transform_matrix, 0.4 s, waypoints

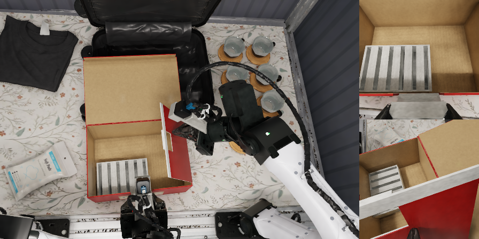R 216 -77 229, 14 77 -62, 97 -24 -8, 0. L 69 8 148, 70 7 -71, 8 -100 -2, 54. Camera 1 7 886, 35 -13 -93, -4 -99 12
right matrix: 0.209 0.968 0.138 0.216 0.592 -0.238 0.770 -0.077 0.778 -0.079 -0.623 0.229; gripper: 0.000
left matrix: 0.705 0.078 0.704 0.069 0.044 -0.997 0.066 0.008 0.707 -0.016 -0.707 0.148; gripper: 0.054

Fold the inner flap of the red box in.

right matrix: 0.177 0.952 0.249 0.232 0.538 -0.306 0.785 -0.026 0.824 -0.005 -0.567 0.198
left matrix: 0.704 0.078 0.705 0.069 0.044 -0.997 0.067 0.008 0.708 -0.016 -0.706 0.148; gripper: 0.013
